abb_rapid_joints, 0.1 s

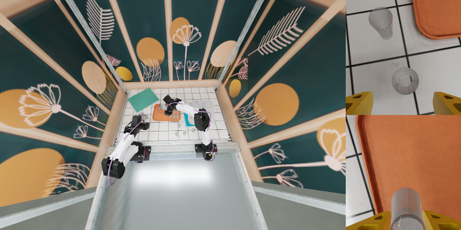R joints 46 117 99 -48 -9 -30, 335 51 118, 19 40 -90, 96 -26 8, 25. L joints -12 45 30 -38 0 0, 225 258 103, 59 -12 -80, -20 -98 0, 51. Camera -167 -11 946, 49 0 -87, -3 -100 -2
T_ROB_R: MoveAbsJ [46.1,116.5,99.2,-47.9,-9.3,-30.0], vmax, fine, tool0;
T_ROB_R: g_MoveTo 25.1;
T_ROB_L: MoveAbsJ [-11.5,45.2,29.8,-37.5,0.0,-0.3], vmax, fine, tool0;
T_ROB_L: g_MoveTo 51.4;

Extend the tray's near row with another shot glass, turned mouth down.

T_ROB_R: MoveAbsJ [46.1,117.0,99.4,-47.9,-9.4,-29.7], vmax, fine, tool0;
T_ROB_R: g_MoveTo 10.9;
T_ROB_L: g_MoveTo 52.3;
